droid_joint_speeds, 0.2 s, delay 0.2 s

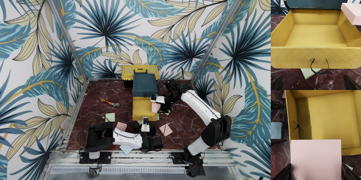R joints 22 91 85 -70 -24 -59, 282 -119 188, 3 46 -89, 99 -11 -2, 74. L joints -84 103 59 -28 -68 -72, 193 -19 114, 93 -3 -37, -2 -100 2, 93. Camera -131 63 877, 64 -2 -77, 0 -100 2

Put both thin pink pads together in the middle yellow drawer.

[0.11, 0.15, -0.42, 0.62, 0.06, 0.15, 0.40, 0.26, -1.12, -0.91, 0.38, 1.09, 1.12, 0.00]
